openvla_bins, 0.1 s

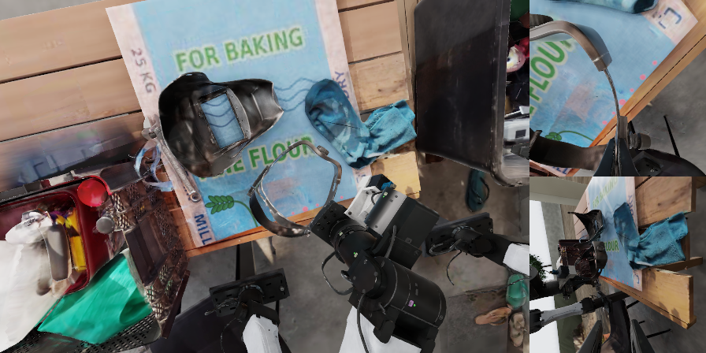R 480 -48 457, -91 -15 39, 42 -20 89, 27. L 131 78 508, -6 -20 98, 78 60 17, 5. Camera 623, 10 18 -98

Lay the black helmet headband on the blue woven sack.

128 128 128 128 128 128 76 126 125 135 128 128 129 0
